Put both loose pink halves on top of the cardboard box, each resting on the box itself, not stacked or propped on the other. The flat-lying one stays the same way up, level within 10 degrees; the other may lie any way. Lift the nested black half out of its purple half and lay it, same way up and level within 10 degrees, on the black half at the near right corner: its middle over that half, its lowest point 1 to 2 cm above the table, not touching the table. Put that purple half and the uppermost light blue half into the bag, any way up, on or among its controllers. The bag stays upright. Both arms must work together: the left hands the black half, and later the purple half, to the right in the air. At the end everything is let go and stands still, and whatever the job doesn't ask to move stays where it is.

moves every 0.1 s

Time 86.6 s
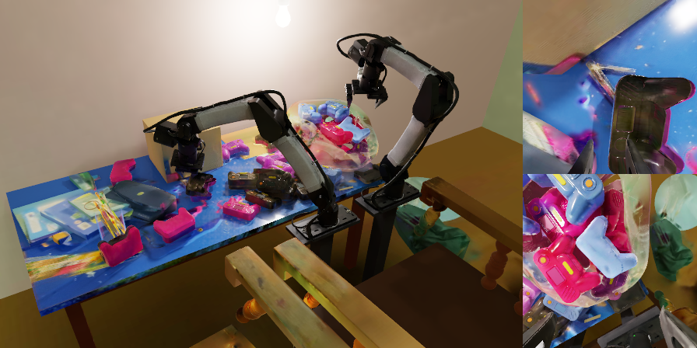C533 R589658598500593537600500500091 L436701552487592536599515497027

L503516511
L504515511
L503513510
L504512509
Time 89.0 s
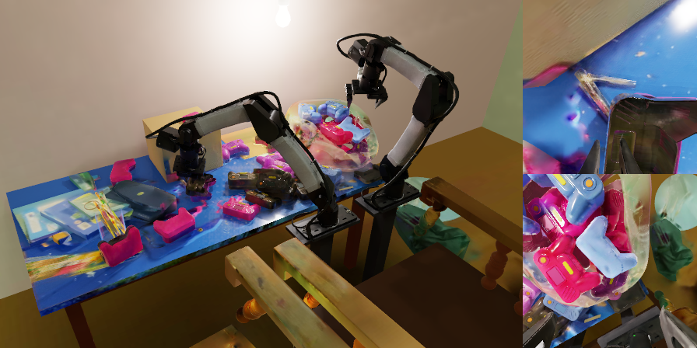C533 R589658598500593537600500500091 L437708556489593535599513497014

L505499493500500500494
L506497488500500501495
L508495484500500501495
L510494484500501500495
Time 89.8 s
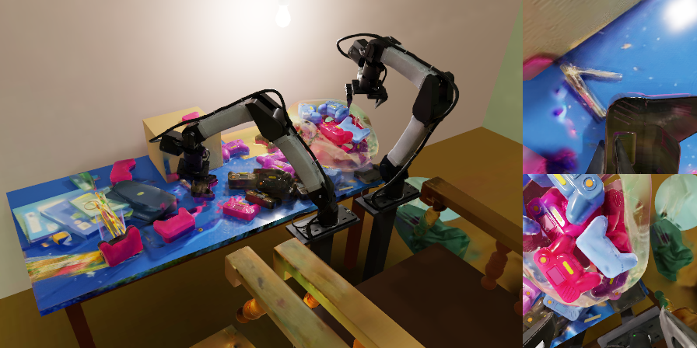C533 R589658598500593537600500500091 L441709554490593536599512497008

L505494481
L504494481
L503494483
L501494486
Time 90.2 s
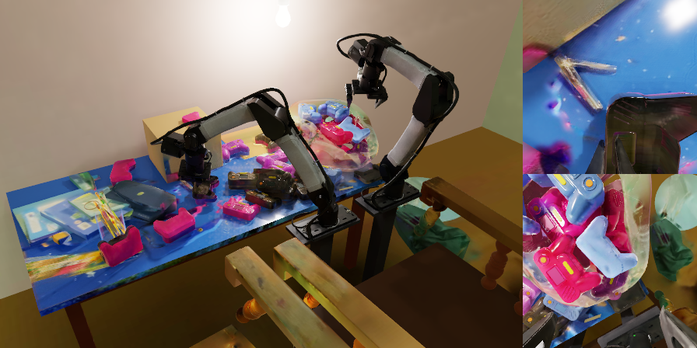C533 R589658598500593537600500500091 L442709551490593537599512497008

L500494487
L500494488
L499494488
L499494488
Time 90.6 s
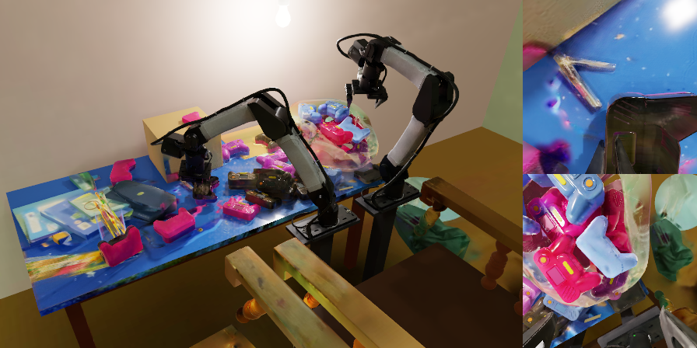C533 R589658598500593537600500500091 L442709551490592537599512497008

L499494490
L499494493
L499494497
L498495500
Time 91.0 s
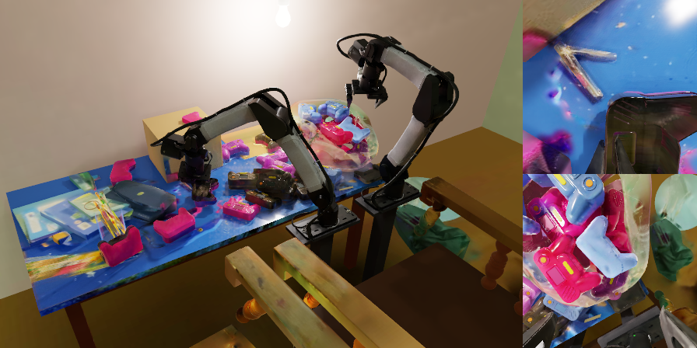C533 R589658598500593537600500500091 L442709548489593535599513497008

L498495501
L499495502
L499495502
L499496502
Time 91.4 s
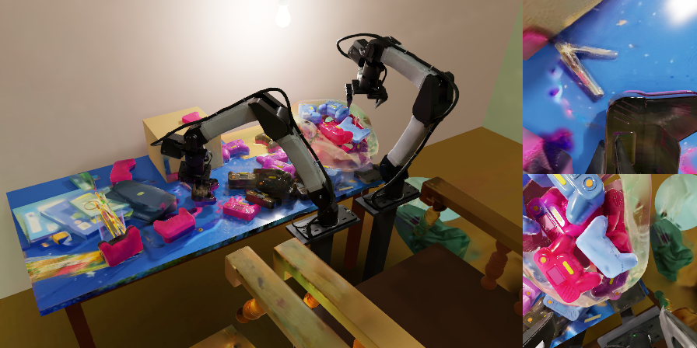C533 R589658598500593537600500500091 L442709548488593534599514497008

L499496503
L499497503
L499497503
L499498503
L499498503
L499498502
L500498502
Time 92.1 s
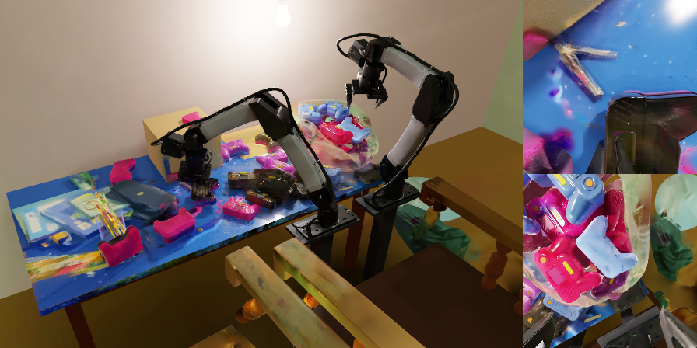C533 R588658598500593537600500500091 L442709548488593534599514497008

L499498502
L499498501
hold
L499499501
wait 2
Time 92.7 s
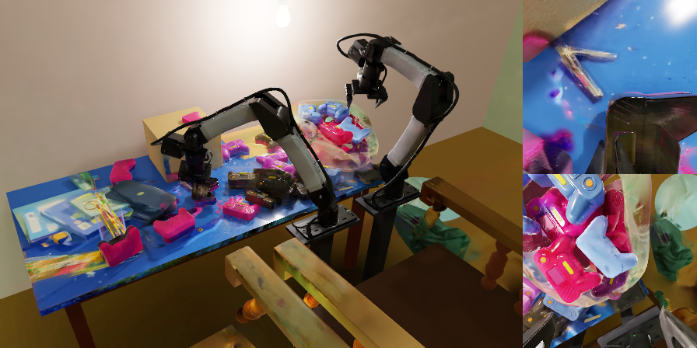C533 R589658598500593537600500500091 L442708548488593535599514497008

L499499500500500500518
L499499500500500500518
L499498500500500500510
hold
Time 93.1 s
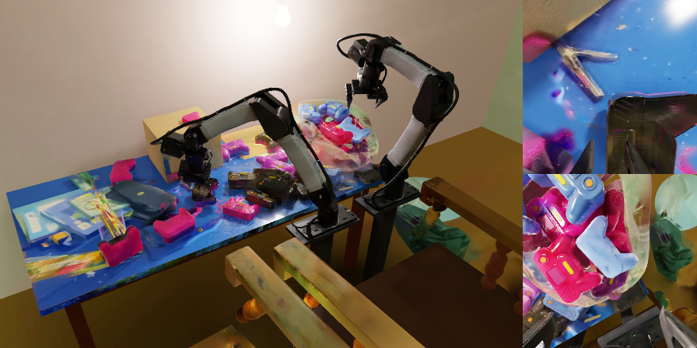C533 R588658598500593537600500500091 L442708548488593535599514497025

L499500501498499500500
L500501503497499499500
L500502506492497499500
L500504507488495498500
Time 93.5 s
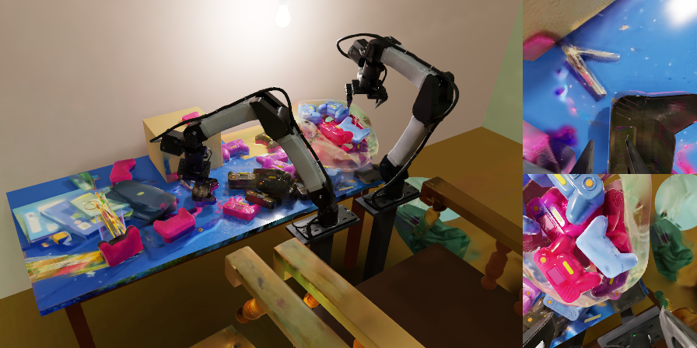C533 R588658598500593537600500500091 L442706549488594533599514498025

L500506508487495498500
L500510507486495497500
L501515504485494496500
L500520504484494496500
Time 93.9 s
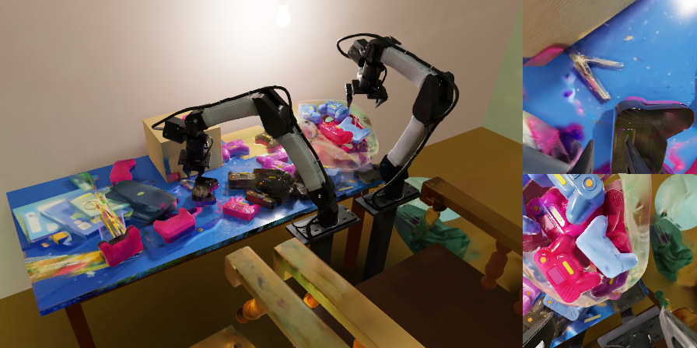C533 R588658598500593537600500500091 L441702552486596522599515500025

L502525504484494495500
L502525500487495495500
L501523497491496496500
L500522496494497497500
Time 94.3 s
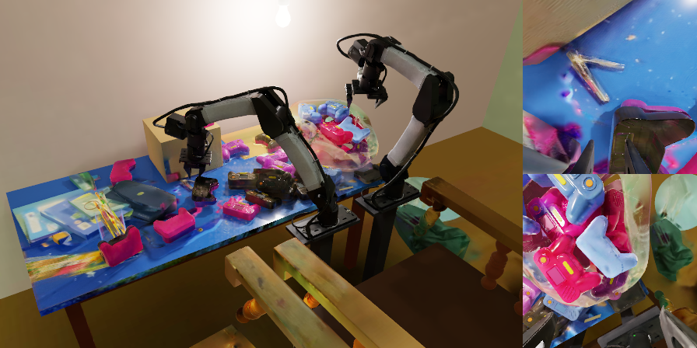C533 R588658598500593537600500500091 L441703554486598514599514503025

L501522497495499496500
L502522498495499496500
L502521498495500496500
L503519498496500497500
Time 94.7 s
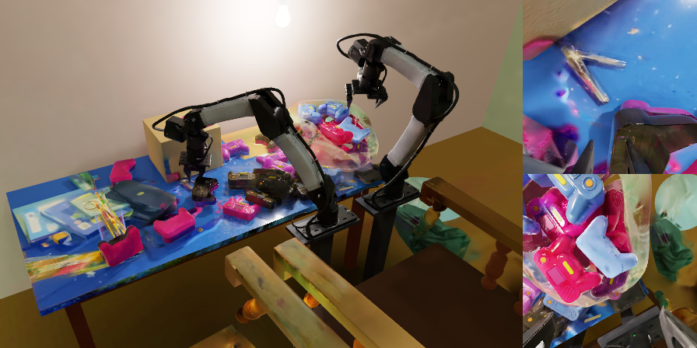C533 R588658598500593537600500500091 L441706553488599511599512504025

L502511500497500498500
L502504500
L501503501
hold
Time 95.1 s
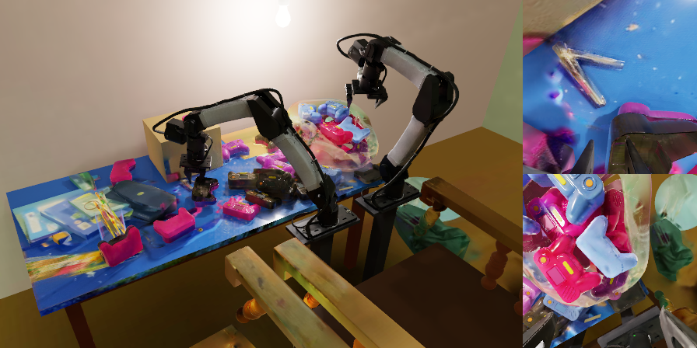C533 R588658598500593537600500500091 L442708553489599509599511504025

hold
hold
hold
hold
R495500499498502502460 L501500500501500500475
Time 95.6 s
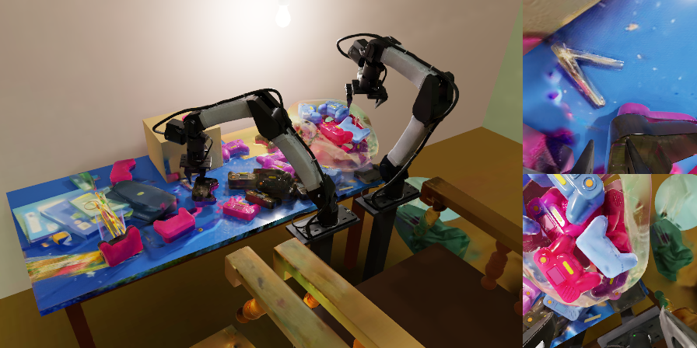C533 R588658598500593537600500500081 L442708553489599509599511504016

R491500497496505503460 L500499500501500500475
R485499495493508506461 L501499500501500500493
R482498495493511508479 L500499500501500500494
R480497495493513510490 L501497500501500500494
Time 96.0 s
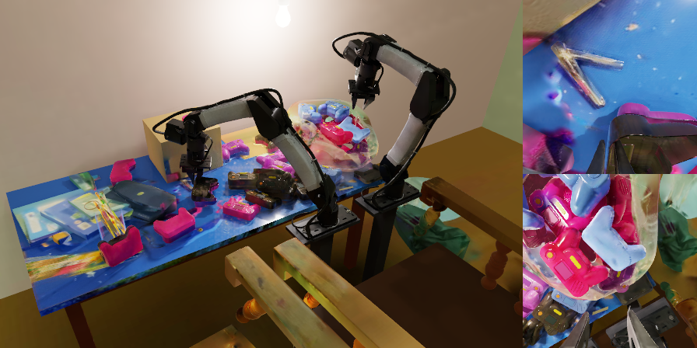C533 R584658597499595530600503494032 L442708553489599509599511504007

R479497493492514511500 L501495500501500500494
R478497493492514511500 L501487499
R478498493492514511500 L501479499
R480498493492514510500 L498464500
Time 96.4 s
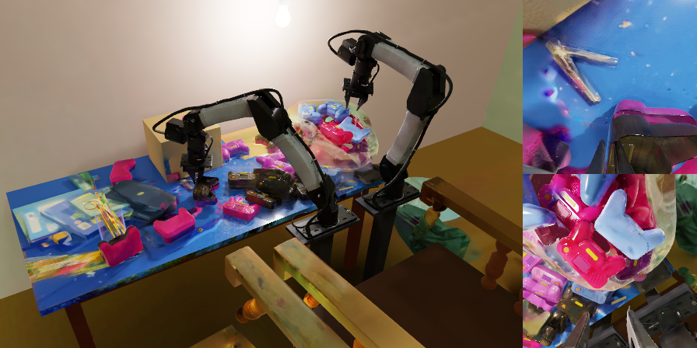C533 R578658595493597523598511483031 L443706552492599508600508503007

R482498493492513509500 L496453501502500503494
R484497494493511508500 L495451501502499504494
R483498494493511508500 L500450503504492504494
R482498494492512509500 L506450504505485503494
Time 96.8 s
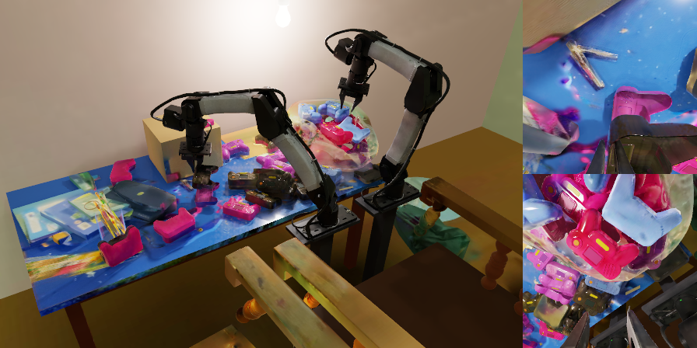C533 R573658593488598517595517472031 L444695552493599507600507507007

R485498495494510507500 L506458504505486503494
R484498494493510507500 L508457508506482504494
R482497493492511508500 L512456510507479504494
R480498493491513509500 L517456510507475503494
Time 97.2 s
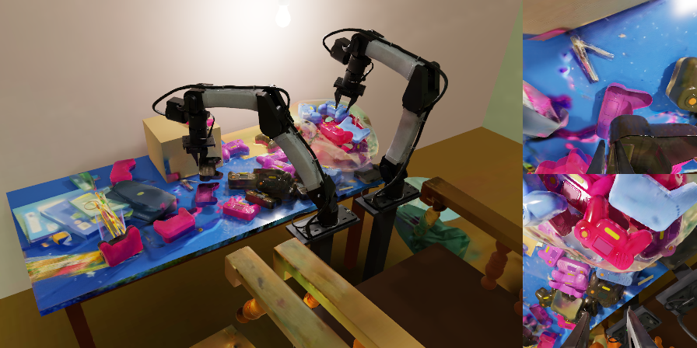C533 R569658591482598512590521463031 L447688553494599508597504525007

R479498492490513509500 L520456511508473504494
R478497492490514510500 L523461510508472503494
R477497492490514510500 L529468508507471501494
R476497493490514511500 L532476507507471499494
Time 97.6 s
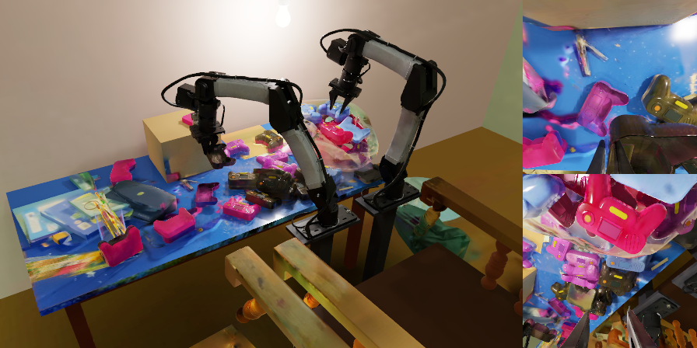C533 R563658588476597505584523451031 L455680557490599510587503549007

R475496494490514511500 L533481507507471499494
R476497493490514510500 L533483507507470500494
R476497493490514510500 L534483507507470500494
R476497493489514510500 L534484506507470500494
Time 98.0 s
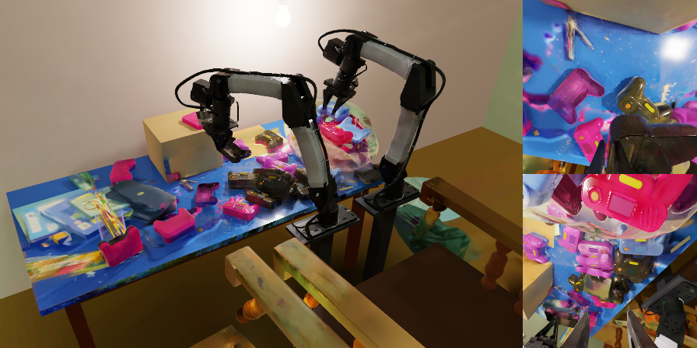C533 R556657587466594501574527439031 L465678559490599512571499571007

R477499492488514509500 L534485505506470500494
R477500491488513509500 L534487504506470500494
R478502491488513509500 L533488504506470500494
R478506490487513508500 L533488503506469500494
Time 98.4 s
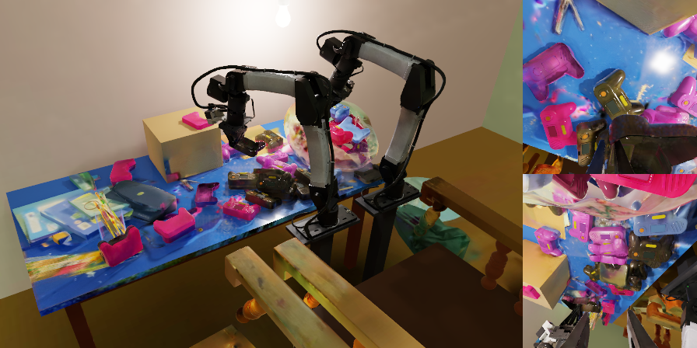C533 R549656585456590498564530429031 L477676562489598514549493587007

R479508488486513507500 L532488502505469500494
R476514487487512507500 L531489502505469500494
R475521488488511506500 L531490502505469500494
R485517489490508503500 L531491501505468500494
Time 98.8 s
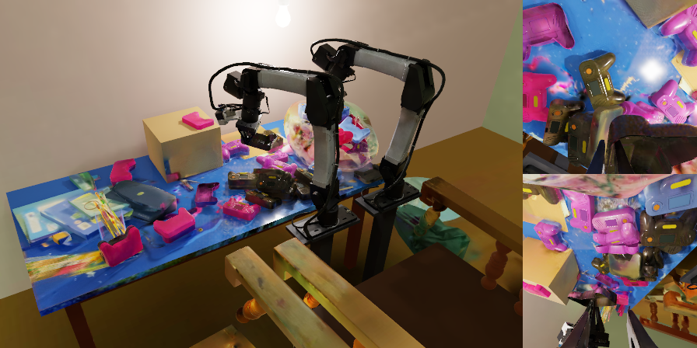C533 R540661583449586495555527421031 L488675565489598515524488596007

R496509491493506501500 L530491501505468501494
R500502495496504501500 L529491501505468501494
R501501496498503501500 L529491501505468501494
R501501496 L529492500505468500494
